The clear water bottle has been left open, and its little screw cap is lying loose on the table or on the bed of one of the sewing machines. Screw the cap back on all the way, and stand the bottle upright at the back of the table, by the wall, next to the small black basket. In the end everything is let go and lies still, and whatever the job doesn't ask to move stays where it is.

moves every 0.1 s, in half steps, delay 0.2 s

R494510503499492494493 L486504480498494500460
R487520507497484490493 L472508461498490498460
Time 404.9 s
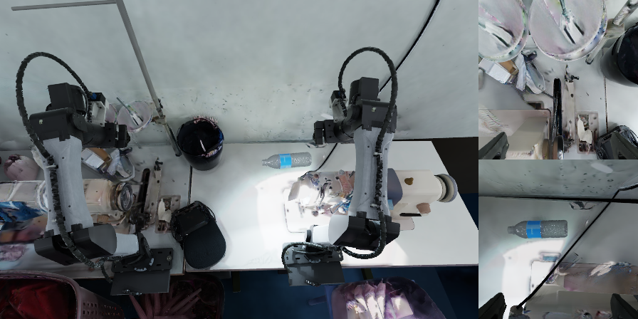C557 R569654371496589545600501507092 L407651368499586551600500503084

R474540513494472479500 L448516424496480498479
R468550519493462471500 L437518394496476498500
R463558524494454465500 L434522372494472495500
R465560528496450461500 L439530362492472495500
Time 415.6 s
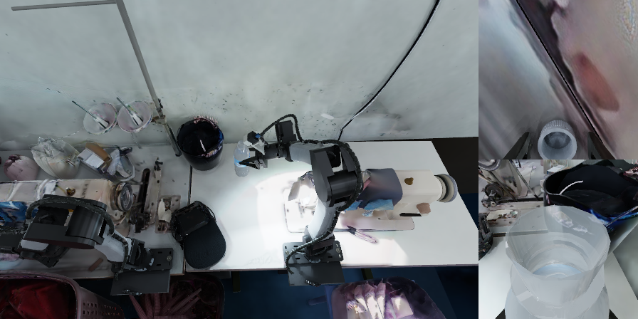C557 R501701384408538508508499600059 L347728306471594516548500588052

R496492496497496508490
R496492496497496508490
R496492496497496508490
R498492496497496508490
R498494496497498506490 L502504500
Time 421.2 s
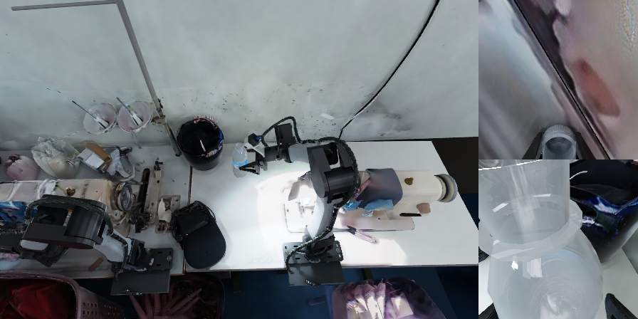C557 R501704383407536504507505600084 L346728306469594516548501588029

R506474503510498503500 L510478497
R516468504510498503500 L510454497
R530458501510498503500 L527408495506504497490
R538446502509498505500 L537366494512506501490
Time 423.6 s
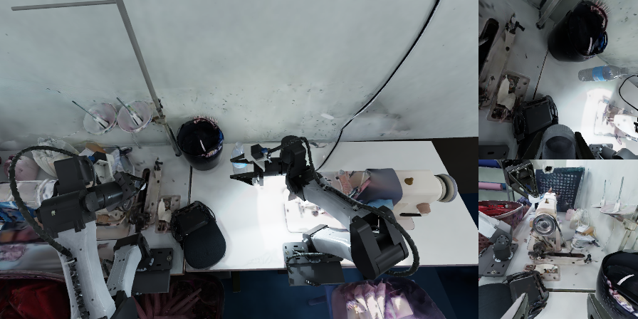C557 R490665346400506499498491600053 L439660335546566559572434518029

R465412434519502544500 L618428491531538441490
R471414438519502546500 L618420487531540439490
R478416447519504548500 L602416489531536443490
R483420456517504548500 L585416491530528447490
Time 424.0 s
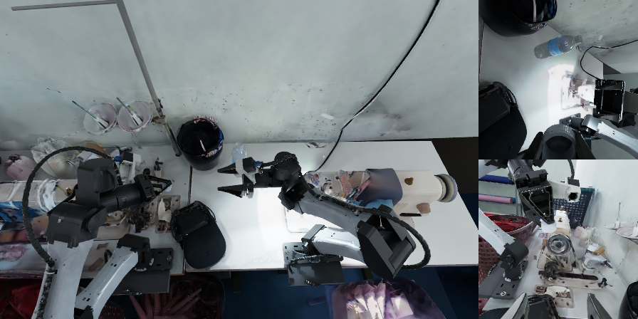C557 R483661336400495495496487599053 L456657332572550548558418499029

R485426468515506544500 L563420495527518455490
R491426475513506542500 L547424491527514461490
R492426483512506536500 L525432497523506470490
R491430487511506529500 L506440501521500478490
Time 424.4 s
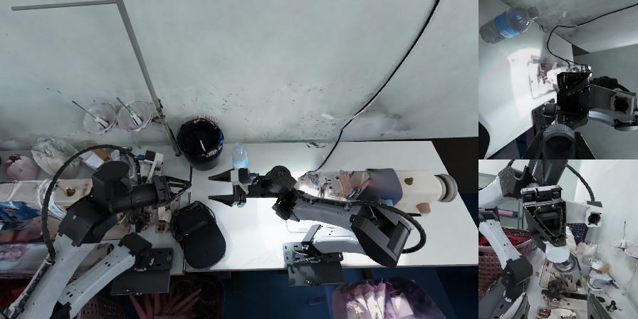C557 R477658330402483494496484599053 L469653330586533538540409488029

R499436492509504523500 L498450500518500484490
R503436494509504523500 L496458496515500488490
R509436495512504521500 L497462492515502490490
R509438493512502521500 L497466492513502491490
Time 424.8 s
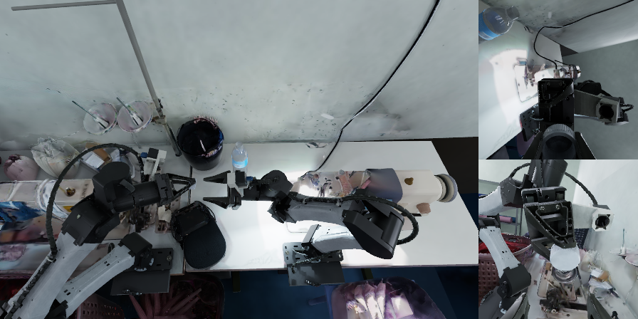C557 R475657329402480495499484599053 L470650331588527539535408485029

R509438491512500521500 L495466493513500491490
R509438491512500519500 L495466491513502491490
R509440491510500519500 L495468491513502491490
R509440491510500519500 L495466491513502491490
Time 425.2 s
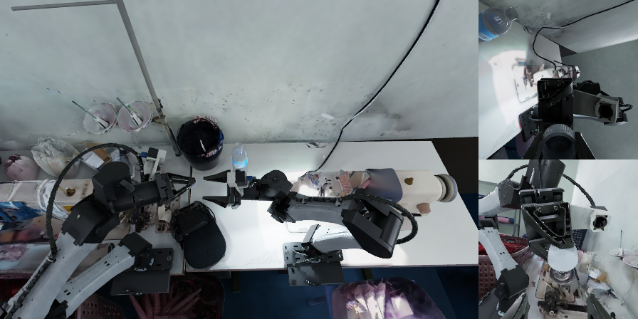C557 R475657330402479496499483599053 L471650331588527539535408485029

R509442491510500519500 L495466491513502491490
R509442489510500519500 L495468491513502491490
R509442491510500519500 L495466491513502491490
R509442491510500519500 L497468492513502491490
R509442489510500519500 L497468490513502491490
R509442491510500519500 L497466492513502491490
R509442491510500519500 L495468491513502491490
R509442491510500519500 L495466493513500491490
R509442489510500519500 L495468491513502491490
R509442489510500519500 L497468492513502491490
R509448491508500517500 L495466491513502491490
R509454491506500515500 L497466492513502491490
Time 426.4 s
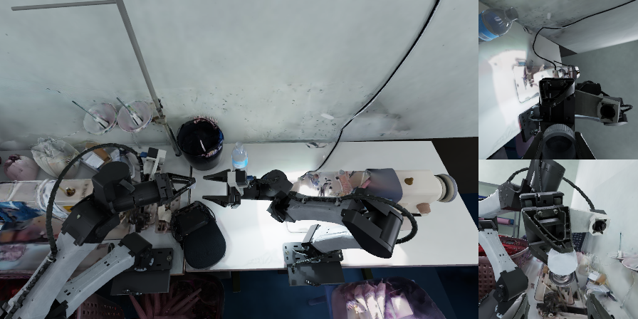C557 R475655330403477495499482598053 L470650331588527539535408485029

R509456491507500513500 L497466490513502491490
R509456491507500513500 L497466490513502491490
R509458491507500513500 L495468491513502491490
R509458491507500513500 L495468493515500492490
R509460491507500513500 L495466493515502492490
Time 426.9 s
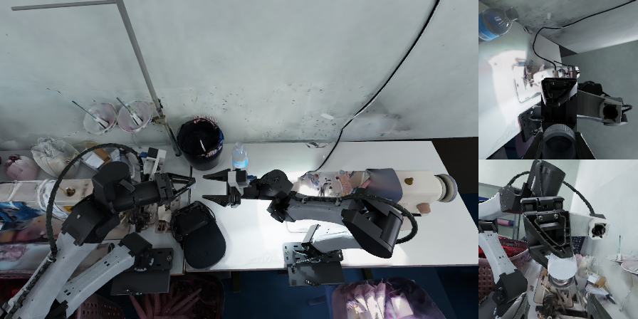C557 R475654330403477495500482598053 L470650331588527539535407485029

R509460491507500513500 L495468491515502492490
R495452493507500513500 L495468491513502491490
R482444498507500513500 L497468490513502491490
R472444497507502513500 L497468490515502492490
R468456498503502508500 L495468491515502492490
R474468497503502506500 L495468493515500492490
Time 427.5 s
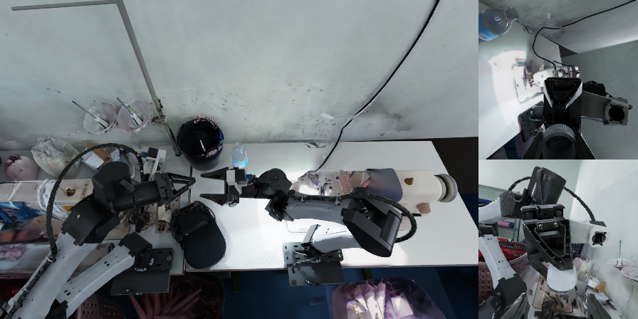C557 R472650329404474494499480598053 L470650331588527539535407485029

R478470500503504506500 L495468491513502491490
R486472498503504506500 L495468491513502491490
R490472497505504507500 L495468491513502491490
R496472498505504507500 L495468489513502491490
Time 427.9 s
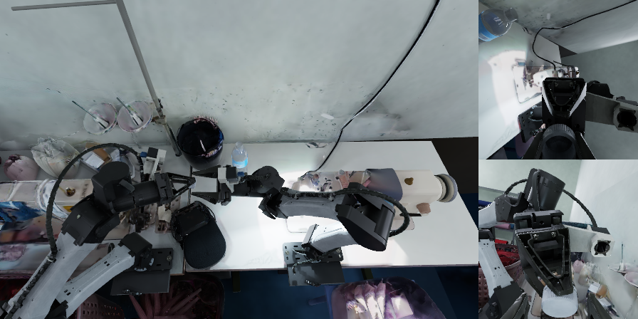C557 R468649329404474494499481598053 L470650331588527539535407485029

R500472498505502509500 L495468489513502491490
R502474498505502509500 L497468490513502491490
R502474496505502509500 L495468489513502491490
R504470496505502509500 L495468491513502491490
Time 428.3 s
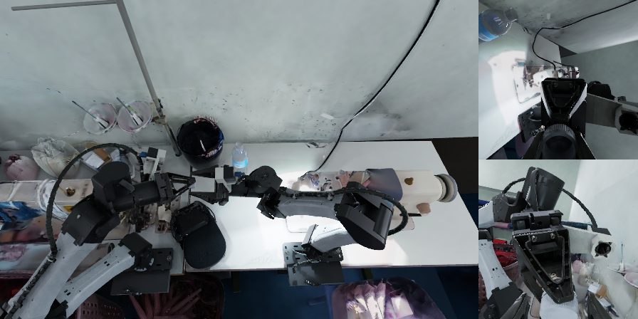C557 R467650330403475495500481598053 L470650331588527539535407485029

R505468494505502509500 L495468491515502492490
R505468494505502509500 L495468489515502492490
R505468494505500509500 L495468489513502491490
R505468494507500509500 L495468489513502491490
R505468494507500511500 L495468491513502493490
R505468494507500509500 L495468489513502493490
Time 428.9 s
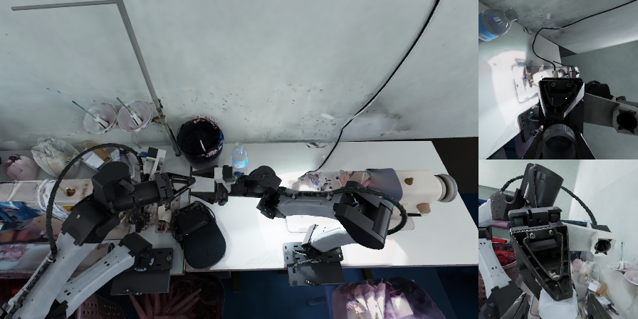C557 R467650330403475495500481598053 L470650331588527539535407485029

R507468495507500509500 L495468489513502491490
R507468493507500511500 L495468489513502491490
R507468493505500509500 L495468491513502493490
R507468493507500509500 L495470489513502493490
R507468493507500509500 L495470489513502493490
R507468493507500511500 L495468491513502491490
R507468493507500511500 L495470491513502491490
R507468493507500509500 L495468489513502493490
R507468493507500509500 L497468490513502493490
R507468493507500511500 L495468489513502493490
R507468493505500511500 L495470493513502491490
R507468493507500509500 L495468491513502491490
R507468493507500511500 L495468489513502491490
R507468493507500511500 L495470489513502493490
R513468493506500517500 L495468489513502493490
R517470496505502523500 L495470491513502493490
R517472494505502523500 L495468491513502493490
R517476496504502519500 L495468491513502493490
R517472494502500514467 L495468489513502493490
R515470494503500512467 L497468490513502493490
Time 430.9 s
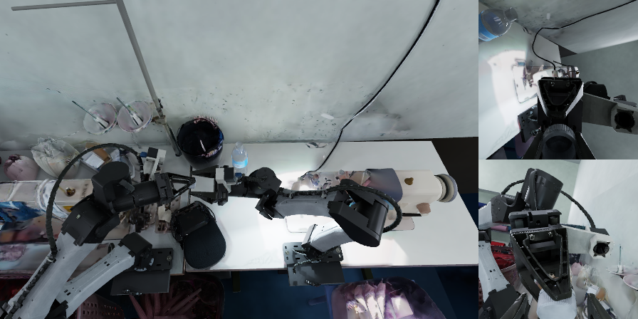C557 R467650330405471495501480598053 L470650331588527539535407485029

R513476495503500510482 L495470489513502493490
R513478495503502510491 L495470493513502493490
R513478495501502510491 L495470493513502493490
R513478495501502510491 L495468491513502493490
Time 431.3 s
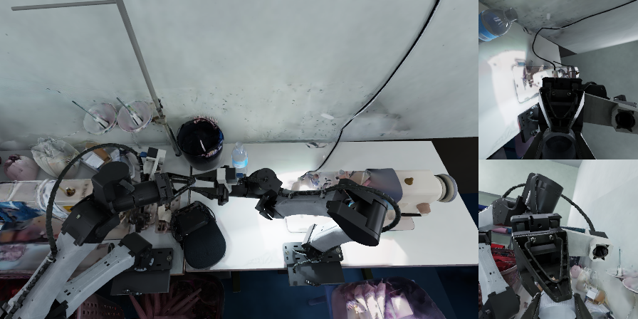C557 R467649330405469495501480598029 L471650331588527539535407485029

R513478495503502510490 L495470489513502493490
R513478495503502510490 L497468490513502493490
R513478495501502510490 L495470489513502493490
R513478495501502510490 L495470491513502493490
R513478495501502510490 L495470493513502493490
R513478495503502510490 L495468491513502491490
R513478495503502510490 L495468489513502493490
R513478495503502510490 L495468489515502494490
R513478495503500508490 L495468489515502492490
R513478495503500508490 L495468491515502492490
R513478495503500508490 L495468493515500492490
R513478495503500508490 L495468491515502494490
R511478495503500508490 L495468491513502493490
R511478495503500508490 L495468493513500491490
R511478495503500508490 L495468491515502492490
R511478495503500508490 L495468491515502494490
R511478495503500508490 L495470491515502494490
R511478495503500508490 L495468489515502494490
R511478495503500508490 L495468491515502494490
R509480495503500508490 L493468491515500494523
R509480495503500508490 L493468491515500494523
R506484497501500506490 L493470491515500494515
